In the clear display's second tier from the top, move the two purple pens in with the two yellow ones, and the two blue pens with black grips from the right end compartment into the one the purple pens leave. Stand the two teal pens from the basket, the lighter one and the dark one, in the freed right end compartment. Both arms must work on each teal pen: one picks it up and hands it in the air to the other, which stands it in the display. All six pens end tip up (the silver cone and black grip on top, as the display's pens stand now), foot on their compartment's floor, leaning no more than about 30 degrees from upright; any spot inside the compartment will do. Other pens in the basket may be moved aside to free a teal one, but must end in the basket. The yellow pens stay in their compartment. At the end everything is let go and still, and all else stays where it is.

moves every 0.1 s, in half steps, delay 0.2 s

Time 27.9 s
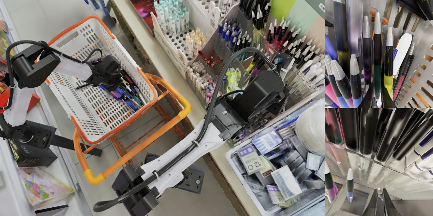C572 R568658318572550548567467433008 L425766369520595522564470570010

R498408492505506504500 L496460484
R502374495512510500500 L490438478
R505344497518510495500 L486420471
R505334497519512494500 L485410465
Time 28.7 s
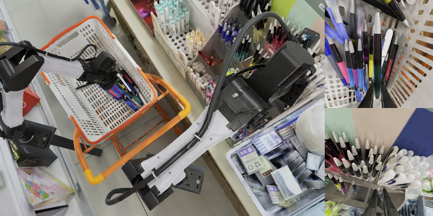C572 R568632316568560542565477427008 L424751368522594525564467570010

R450464555525528511500 L482494471496498505500
R467468535522524506500 L484492472495498503500
R485462510520520498500 L484492472495500503500
R495458496516514491500 L490490483
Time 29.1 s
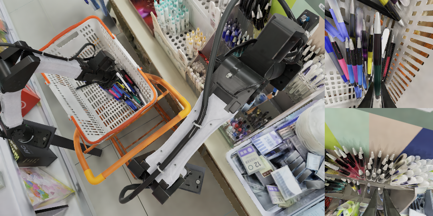C572 R562632325566564539561486422008 L423751367520595524564468570010

R492456498513506490500 L498490492
R490458499510502490500 L499494494
R488458500510500490500 L499500494
R490460499509500491500 L499502494
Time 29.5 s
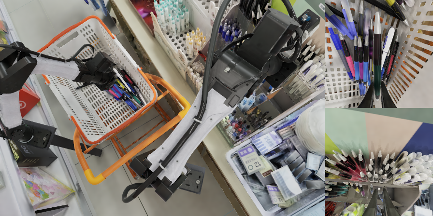C572 R562632324568564537556488418008 L422750365520595524564469570010

R492464498510500492500
R494472497508500493500
R496484497
hold
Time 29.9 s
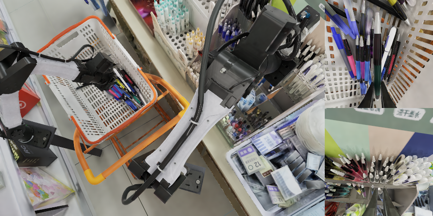C572 R561627324570560539555489417008 L422750365520595523564470571010

hold
R501504502
R501504502
R501504502
R501504502
R501504502
R501504502
R501504502
R501504502
R501504502
R501504502
R501504502
R501504502
R501504502
R505536502508504507500
R511568503517508511500
R504602495516508516500
